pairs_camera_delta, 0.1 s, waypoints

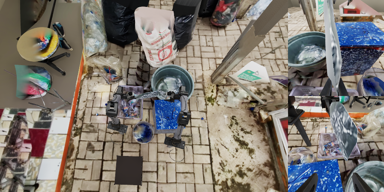R 221 12 1681, -87 3 49, 13 -95 30, 60. L -94 17 1750, 95 10 31, 1 94 -35, 11. Camera 1748, 0 -36 -93

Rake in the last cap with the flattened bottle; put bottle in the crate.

R: position x=-14 y=+3 z=+3 rotation rx=-0.9 ry=-5.0 rz=-1.9 grip=-1 | L: position x=+17 y=-1 z=-8 rotation rx=+1.9 ry=+4.6 rz=+2.0 grip=-11
